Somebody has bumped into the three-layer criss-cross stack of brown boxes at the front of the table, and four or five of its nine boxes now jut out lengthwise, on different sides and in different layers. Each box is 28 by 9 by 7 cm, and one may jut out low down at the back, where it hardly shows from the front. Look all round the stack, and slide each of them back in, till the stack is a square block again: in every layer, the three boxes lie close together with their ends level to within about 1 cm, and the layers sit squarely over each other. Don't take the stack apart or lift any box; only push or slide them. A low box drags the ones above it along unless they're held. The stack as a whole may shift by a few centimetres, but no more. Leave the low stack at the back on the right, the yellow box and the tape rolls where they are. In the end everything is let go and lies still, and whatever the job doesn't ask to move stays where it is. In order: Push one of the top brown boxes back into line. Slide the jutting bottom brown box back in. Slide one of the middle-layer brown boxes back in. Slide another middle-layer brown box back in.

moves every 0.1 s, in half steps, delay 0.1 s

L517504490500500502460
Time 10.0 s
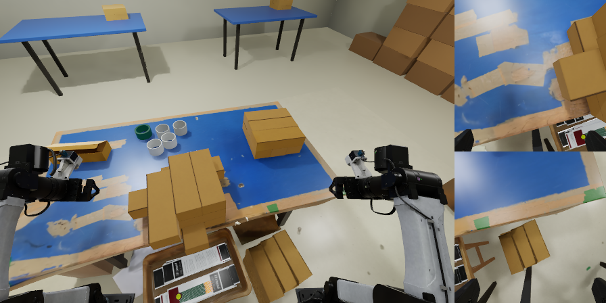C547 R604643338498587549600502501094 L384645334501588547600499500095

L536508480501502506460
L556510466503502510460
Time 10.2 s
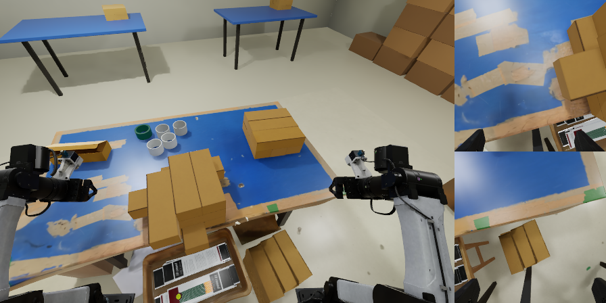C547 R604643338498587549600502501094 L386647333501589546600500498056

L561504458507500513460
L557504456511496513460
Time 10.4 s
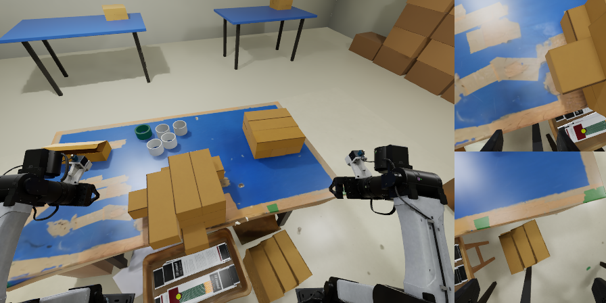C547 R604643338498587549600502501094 L393648330501589546600502494027

L551508457509494513474
L549516459509492511491
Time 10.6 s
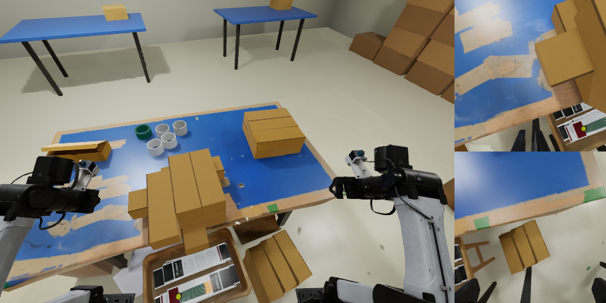C547 R604643338498587549600502501094 L399649325499588547599506491000

L547516461511492511500
L543520458513492511500
